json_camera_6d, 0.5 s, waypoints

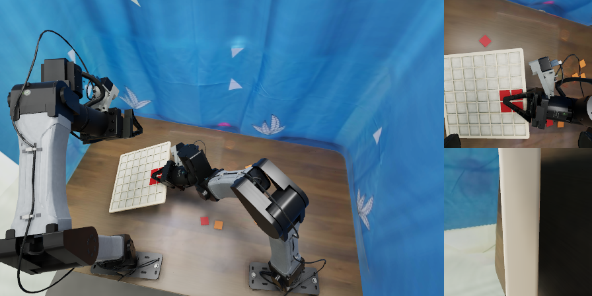R -215 92 829, -89 6 44, 42 46 78, 7. L -253 -41 656, 29 14 95, 96 -11 -28, 91. Camera 836, 2 -55 -84
{"right": {"position": [-0.215, 0.092, 0.829], "rotation": [0.160, -0.886, 0.436, 0.418, 0.461, 0.783], "gripper": 0.007}, "left": {"position": [-0.253, -0.041, 0.656], "rotation": [-0.062, -0.984, 0.169, 0.955, -0.107, -0.275], "gripper": 0.091}}

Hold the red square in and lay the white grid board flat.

{"right": {"position": [-0.211, 0.119, 0.843], "rotation": [0.101, -0.873, 0.477, 0.407, 0.474, 0.781], "gripper": 0.032}, "left": {"position": [-0.253, -0.041, 0.655], "rotation": [-0.062, -0.984, 0.169, 0.955, -0.107, -0.276], "gripper": 0.092}}
